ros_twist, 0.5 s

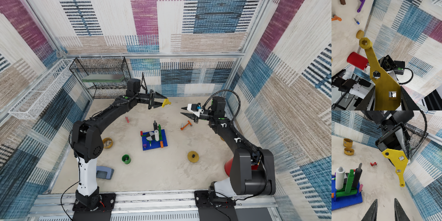R 382 -161 252, 36 92 -15, 87 -27 42, 23. L 439 -63 275, -4 -99 -16, 45 -16 88, 34. Camera -45 -60 794, 62 -1 -78, -3 -100 -1

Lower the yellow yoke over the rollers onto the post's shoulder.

right_twist: {linear: {x: -0.099, y: -0.051, z: 0.025}, angular: {x: 0.16, y: 0.53, z: 0.14}}
right_gripper: {position: 0.024}
left_twist: {linear: {x: -0.035, y: 0.024, z: -0.020}, angular: {x: 0.64, y: -0.28, z: 0.08}}
left_gripper: {position: 0.000}
